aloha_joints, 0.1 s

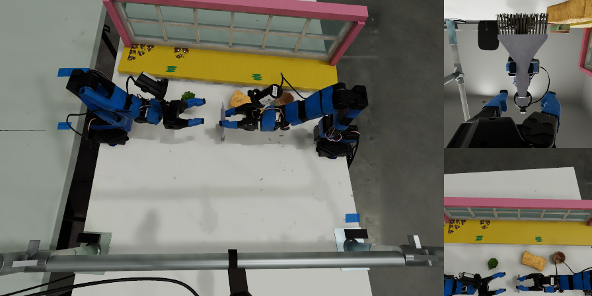R joints 5 2 48 -36 92, -1 -8 110, 2 98 -22, 100 -3 -2, 19. L joints 1 -12 74 -61 93, 0 62 131, -3 -100 -1, 100 -3 -1, 49. Camera -279 -3 668, 33 0 -94, 6 -100 2
[0.019, -0.207, 1.289, -1.062, 1.621, 0.43, 0.080, 0.026, 0.837, -0.635, 1.598, 0.17]

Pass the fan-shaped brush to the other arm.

[0.019, -0.207, 1.289, -1.062, 1.621, 0.42, 0.068, 0.019, 0.827, -0.644, 1.595, 0.00]
